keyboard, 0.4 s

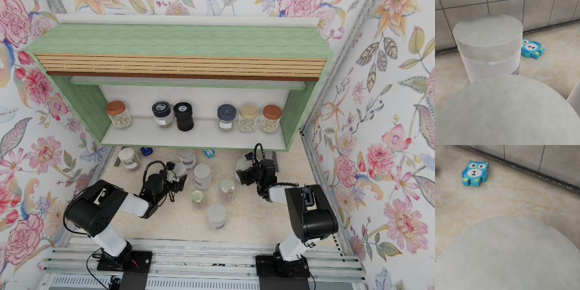R 133 815 512, -44 51 74, 86 1 51, 78. L -187 815 486, 40 34 85, 90 0 -43, 77. Camera 891, 0 78 63, 100 0 0

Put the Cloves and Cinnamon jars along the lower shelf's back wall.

R> a10 r51 s20 k1 e1 x41 L> a17 r51 k1 q2 j1 x41
